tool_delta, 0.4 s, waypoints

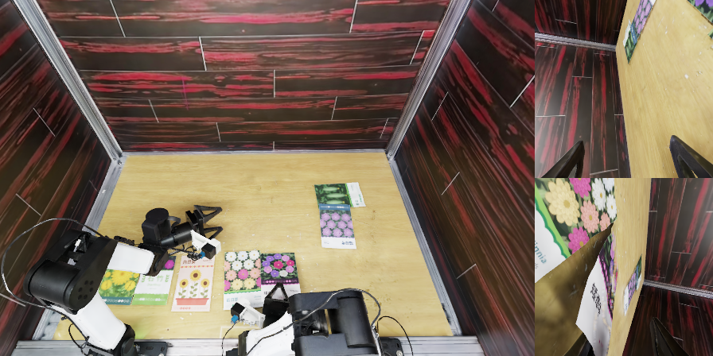R 24 814 257, 15 34 93, 5 -94 34, 48. L -158 760 457, 83 21 52, -7 96 -27, 78. Camera 883, -1 77 63, 100 1 0

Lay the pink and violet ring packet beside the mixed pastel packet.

R499497500503498500547 L500500500500500500501
